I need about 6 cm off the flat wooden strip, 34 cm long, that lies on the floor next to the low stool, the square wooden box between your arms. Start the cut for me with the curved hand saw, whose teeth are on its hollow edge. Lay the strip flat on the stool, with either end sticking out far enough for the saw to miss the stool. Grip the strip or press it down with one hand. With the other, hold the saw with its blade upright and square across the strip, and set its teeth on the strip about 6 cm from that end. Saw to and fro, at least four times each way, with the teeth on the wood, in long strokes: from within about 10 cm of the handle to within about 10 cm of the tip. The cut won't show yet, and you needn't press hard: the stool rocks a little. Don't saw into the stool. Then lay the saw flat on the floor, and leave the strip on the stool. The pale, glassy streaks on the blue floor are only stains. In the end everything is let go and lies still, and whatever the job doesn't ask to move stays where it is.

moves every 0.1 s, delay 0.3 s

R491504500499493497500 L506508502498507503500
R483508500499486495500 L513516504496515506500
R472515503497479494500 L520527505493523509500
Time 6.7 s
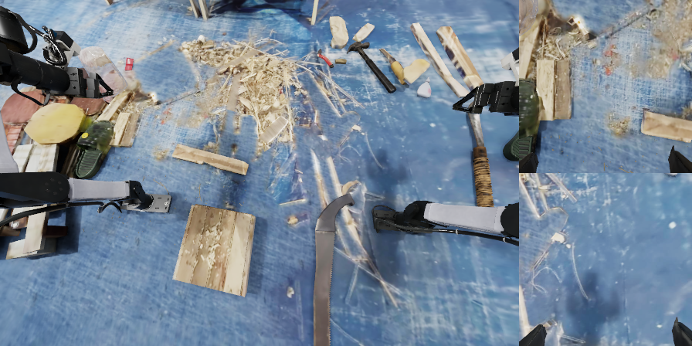C571 R636602331500588547600503494092 L371600351502588548600502492092

R467517505496475493500 L525532507492528510500
R462519506495472493500 L528533506492530511500
R460522507494471493500 L529531505493531511500
R459523505495470493500 L529529502493531510500
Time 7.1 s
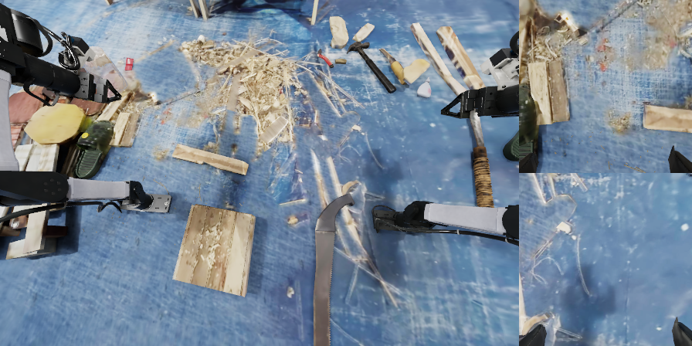C571 R628607332495591541599500511092 L377607352505591541596506474092

R459522501496470493500 L529528500494531510500
R460517495498470493500 L529528497494532509500
R460515491499470493500 L530528494495532509500
R460518490498470494500 L529529492495532508500
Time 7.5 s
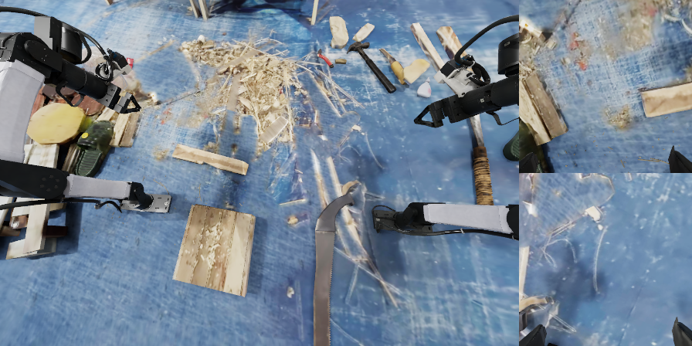C571 R615614333490594533592497538092 L386616352508595531585510448092

R460520490497470494500 L528529490495532508500
R461520488497470493500 L528529489494533508500
R462520486497470493500 L528529489494533508500
R464518482499470494500 L527529487495533508500
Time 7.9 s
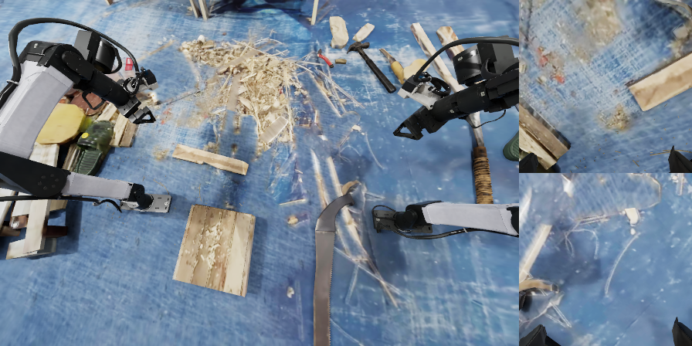C571 R601620329486596526575493566092 L396625350509597522563511423092

R466516479500470495500 L525528485495533508500
R467518477499470494500 L523527482495533508500
R468519476498470494500 L521527481495532507500
R469520476498470494500 L520528479494532507500
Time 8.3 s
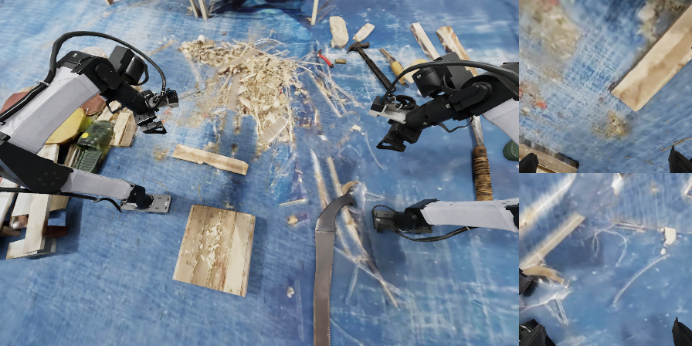C571 R588626323485597517549493587092 L405635345507599512534509406092

R471520474499470494500 L519527478494532507500
R474517471500470494500 L519528478495531506500
R477515469501470495500 L519529478495529505500
R478517469500470495500 L514537484496521503500
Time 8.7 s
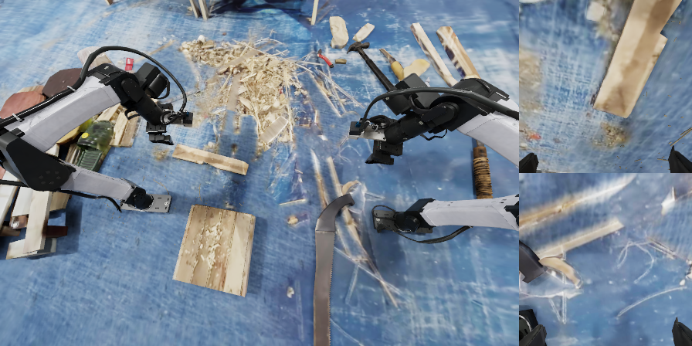C571 R577632314487599509519493598092 L412643338502600504502504400092

R480519468499470494500 L509546489497512501500
R481520467499469494500 L503541493498506500500
R483520467499469494500 L500532494498503500500
R487518466500469494500 L502517496
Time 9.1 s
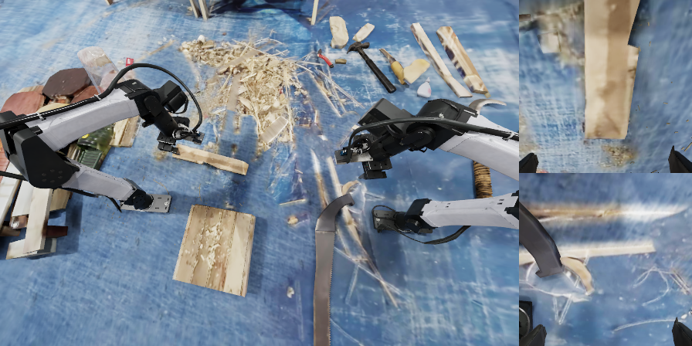C571 R570638303491599504486494599092 L417654333499600500477500403092

R489515465500469495500 L502509496
R492516465500470495500 L502505496
R493518465500470494500 L502504496
R494521465500471494500 L502504496
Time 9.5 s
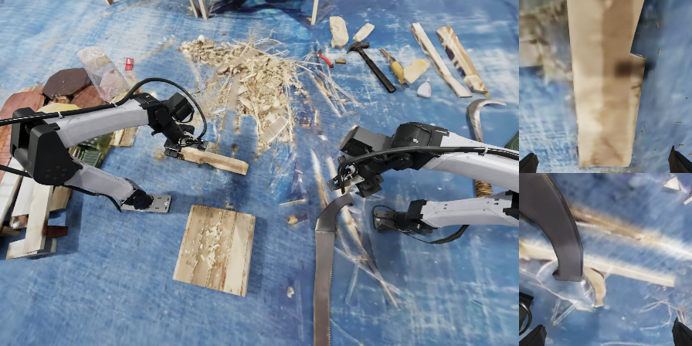C571 R565644290497600501454498589092 L417663332499600500475499403092

R494523465499473495500 L502503497
R497532475499482497500 L503503497
R498541485499490499500 L503503497
R501538493499496499500 L503503497
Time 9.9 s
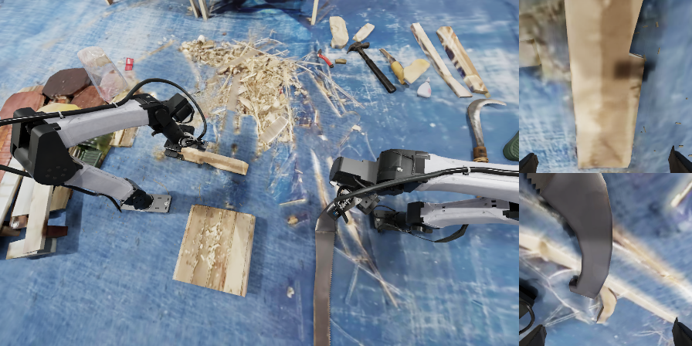C571 R562651277503600500426503568092 L417663332498600499475499403092

R502530496499498500500 L503503497
R501516497 L503503497
R501507497 L502503497
R500503498 L502502497
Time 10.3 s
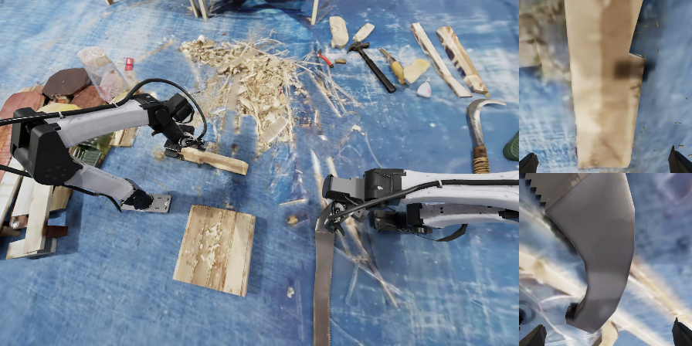C571 R561662274503600500422502563092 L417663332498600499475499403092

R499502498 L502501498
R499502498 L502501498
R499502498 L502501498
R499502498 L502500498
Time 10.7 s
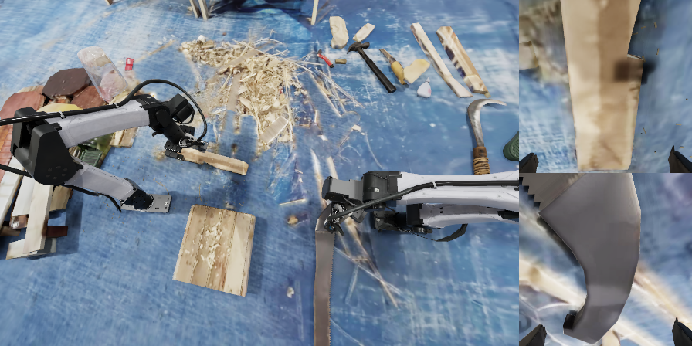C571 R562664274503600500422502562092 L417664332498600499474499404092

R499501498 L502500499
R500501498 L502500499
R500501498 L502500499
R500501498 L502500499
R499500498 L502500499
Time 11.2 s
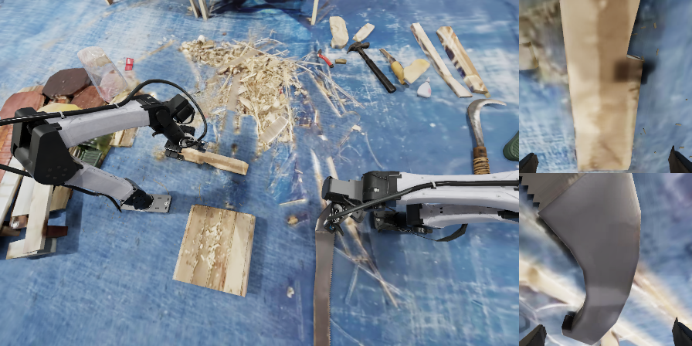C571 R562664274503600500421502562092 L417664332498600499473499404092

R499500498
R499500498
R499500498
R499500498
R499500498
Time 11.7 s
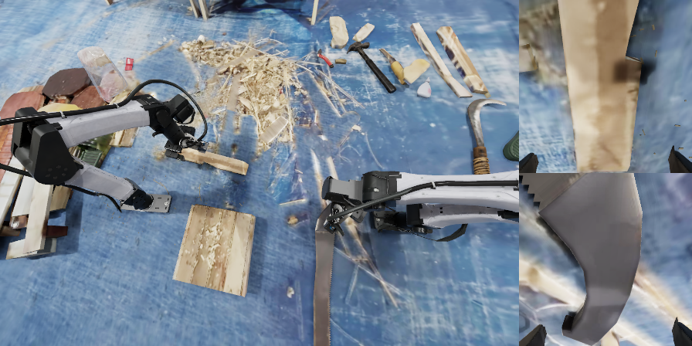C571 R562664274503600500421502562092 L418664332499600499473498404092

hold
hold
hold
hold
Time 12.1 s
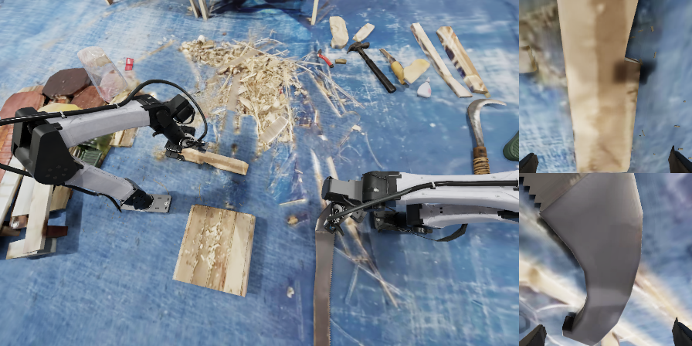C571 R562665273503600500421502561092 L418664331499600498473498404092

hold
R499511499498501500500 L501512500500498500500
R498523498497503499500 L502524500499495499500
R503530498497503498500 L499530497498496500500
R506529500498503497500 L495530494497496501500
R505522501499503498500 L495524496498497501500
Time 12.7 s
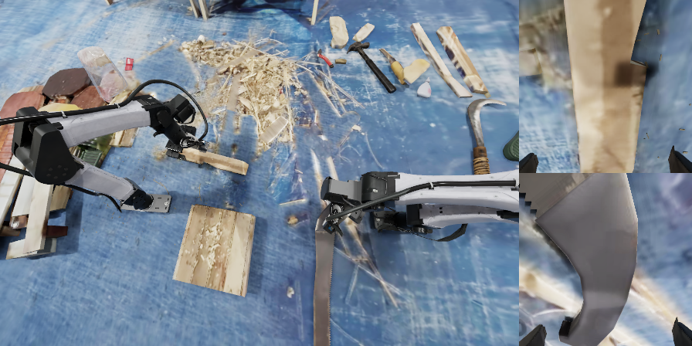C571 R560668273501600499421502561092 L419667333501600500473501404092

R504519502 L495521497498497501500
R504512502500502499460 L495514497498497501460
R505506501500502499460 L495507497499498501460
R504501502500502499460 L496503498499497500460
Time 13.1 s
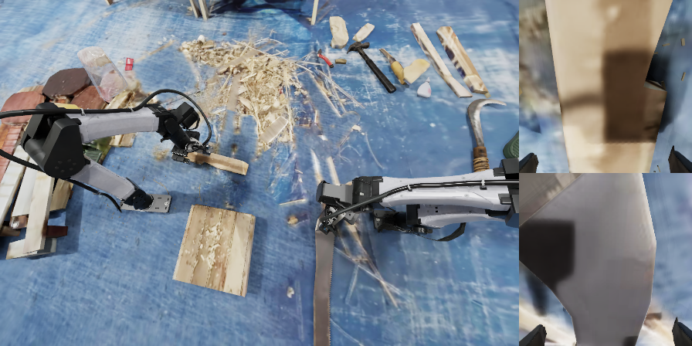C571 R560676272502600497421503561092 L419674332501600499474499403092

R503500502500502500460 L496502499499497500460
R502500502500502500460 L496502499500497500460
R502500502500502500460 L496502499500498500460
R502500502500502500460 L496502499
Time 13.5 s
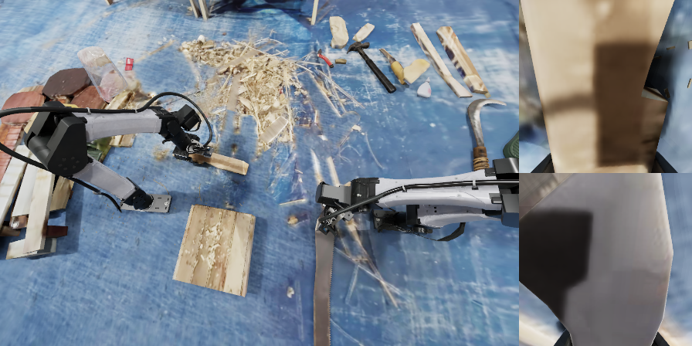C571 R561678272503600497421504561048 L419677332500600498474498403065

R497477503501503503490 L499479503502497498490
R491455504502503507490 L503455507505497496490
R485439502502503508490 L507439505506496495490
R473430501502503512490 L516430508510496492490
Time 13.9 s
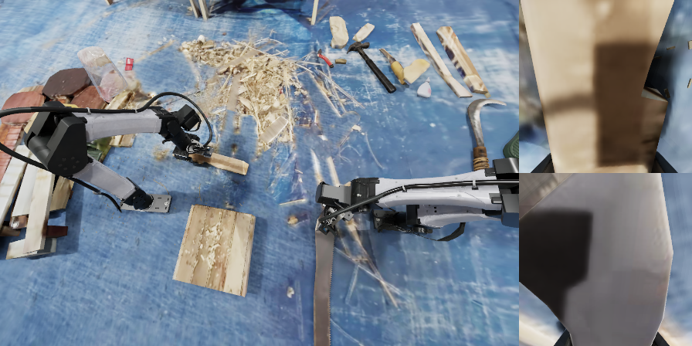C571 R561678272503600497421504561048 L419676332500600498474498403065

R471440500502502508490 L516439499507497495490
R475453497501500502490 L513450490504498498490
R477462498502499502490 L510464491502499500490
R479468499502498503490 L509471494503500500490
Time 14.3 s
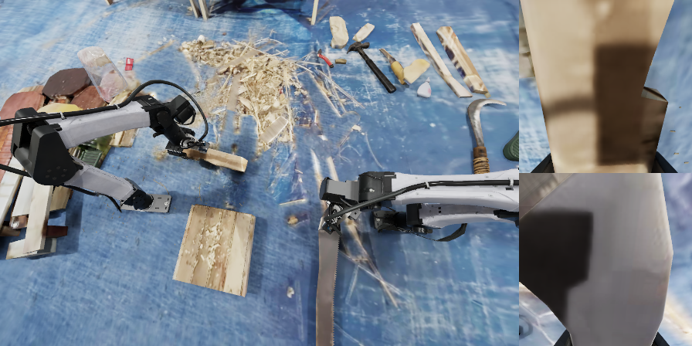C571 R560662272504600498422505563048 L420659329501600498474498403065

R485477501502499503490 L506478500504499499490
R488483501501500504490 L504484504504499498490
R492488501501500503490 L502487506505498498490
R493489501501500503490 L502487506504498498490
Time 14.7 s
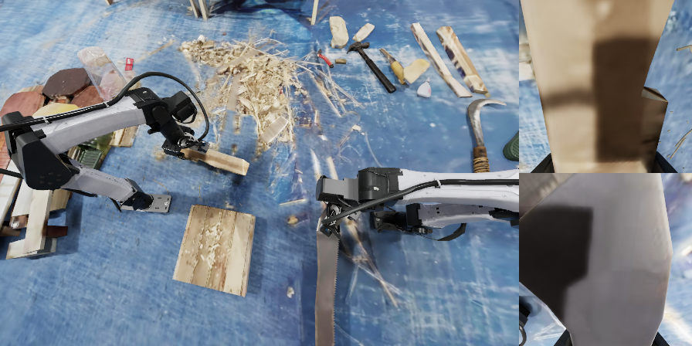C571 R555653271505600499421505561048 L422653325497600495472495404065

R493489501501500503490 L502488505504498498490
R493489500501500503490 L502488505504498497490
R493489500500500503490 L502488505504498498490
R493489500500501503490 L502488505504498498490
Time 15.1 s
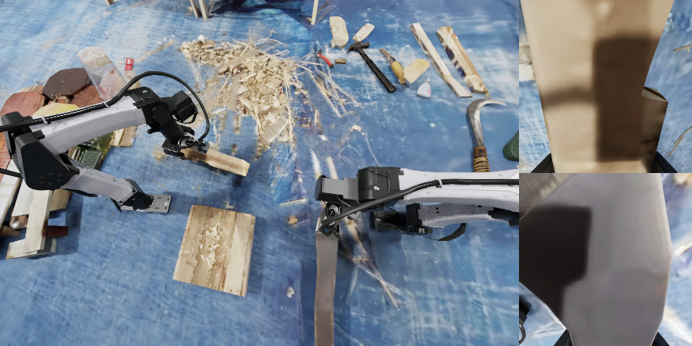C571 R555653271505600499421505561048 L422652325497600496472495404065

R493489500500501503490 L502488505504498498490
R493488500500501504490 L502488505504498497490
R492488500500500504490 L502488505504498497490
R492488500500500504490 L502490505504498498490
R493488500500501504490 L502490504504498498490
R493488500500501504490 L502490504504498498490
R493488500500501504490 L501491504503499498490
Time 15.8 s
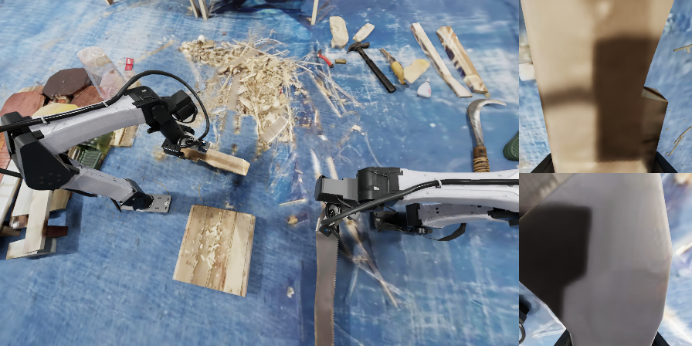C571 R555653271505600499421505561048 L422652325497600496472495404065

R493488500500500504490 L501490504503499497490
R493488500500500504490 L501491504503499497490
R493488500500501504490 L501491504503499498490
R493488500500501504490 L501491504503499498490
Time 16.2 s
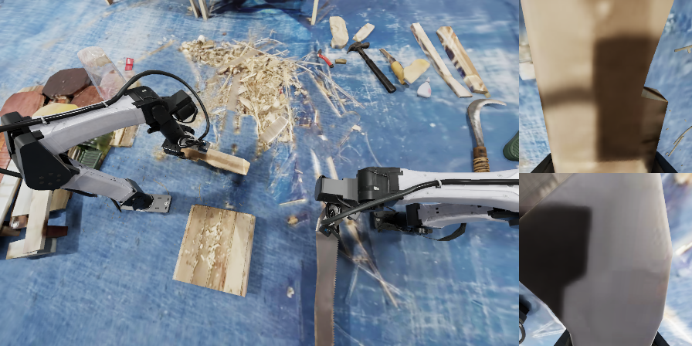C571 R555653271506600499421505561048 L423652325497600496472496404065

R493488500500501504490 L501491504503499497490
R493488500500500504490 L501491504503499497490
R493488500500500504490 L501491504503499498490
R493488500500501504490 L501491504503499498490
R493488500500501504490 L501491504503499497490
R493488500500501504490 L501491504503499497490
R491483504503499511490 L504492487502494498490
R490478508505498518490 L506494470500490499490
R488472509506498525490 L513491451499487498490
R489467508507498528490 L516491439499485499490
R488468507507498529490 L526489437500485496490
R488470508506499529490 L532488438501484494490
R488471507506499528490 L533496438501483496490
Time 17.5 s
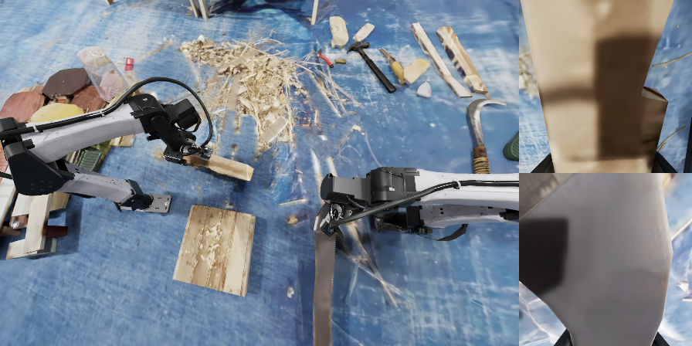C571 R552650272488599503420489559048 L427650315497600497475497403065

R487471507505499528490 L534503438501483499490
R486471506505499528490 L536504439502484498490
R486472506504499528490 L536504439502484498490
R483473506504499528490 L534501439503486497490
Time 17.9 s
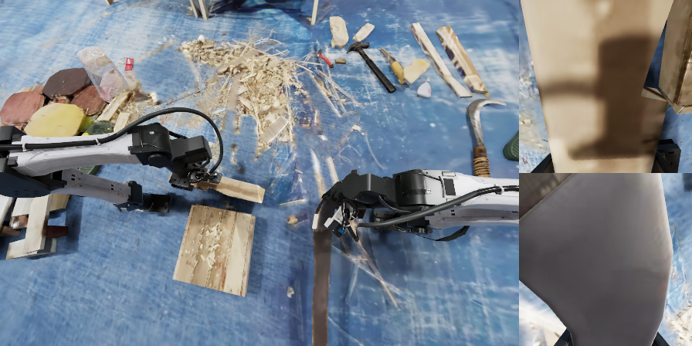C571 R546643274458590509426460555048 L437648292499600498479498402065

R481475506504498528490 L535499439503487495490
R477484507503498526490 L531505448502490495490
R475493508503498523490 L526512458501492495490
R473496509503499522490 L512521480502493498490
